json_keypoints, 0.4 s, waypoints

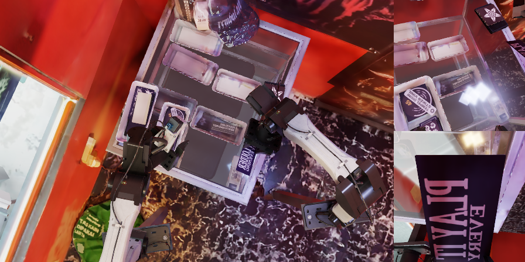R 232 -69 104, -32 35 -88, -53 -84 -15, 37. L 284 136 194, 39 -61 -69, -75 -65 15, 55. Camera 188 96 1333, 9 -1 -100, -14 -99 0
{"right": {"points": [270.1, -111.3, 209.4, 247.1, -44.8, 108.0, 216.8, -92.8, 99.6]}, "left": {"points": [237.0, 209.0, 276.4, 256.3, 111.3, 199.7, 312.1, 159.9, 188.4]}}

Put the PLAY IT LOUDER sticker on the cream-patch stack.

{"right": {"points": [290.6, -117.9, 232.3, 268.3, -36.6, 142.4, 231.9, -77.6, 131.7]}, "left": {"points": [231.3, 211.9, 263.7, 242.6, 99.4, 208.4, 306.3, 138.4, 194.3]}}
